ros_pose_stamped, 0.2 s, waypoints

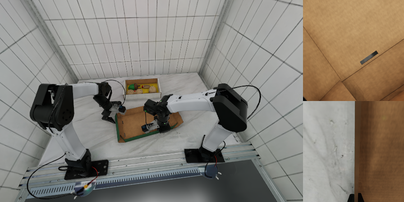R 161 -95 34, 3 0 -100, 98 18 2, 2. L 286 172 40, -13 -37 -92, -91 41 -4, 92. Camera -164 -1 675, 66 -7 -75, -11 -99 0
right_pose: {position: {x: 0.1606, y: -0.0953, z: 0.0336}, orientation: {x: 0.639, y: 0.769, z: 0.007, w: 0.011}}
right_gripper: {position: 0.0023}
left_pose: {position: {x: 0.2856, y: 0.1718, z: 0.0405}, orientation: {x: 0.526, y: -0.826, z: 0.126, w: 0.156}}
left_gripper: {position: 0.0922}

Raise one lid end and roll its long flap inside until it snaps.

right_pose: {position: {x: 0.1624, y: -0.0955, z: 0.0316}, orientation: {x: 0.650, y: 0.760, z: 0.009, w: 0.013}}
right_gripper: {position: 0.0000}
left_pose: {position: {x: 0.2682, y: 0.1612, z: 0.0401}, orientation: {x: 0.526, y: -0.822, z: 0.125, w: 0.178}}
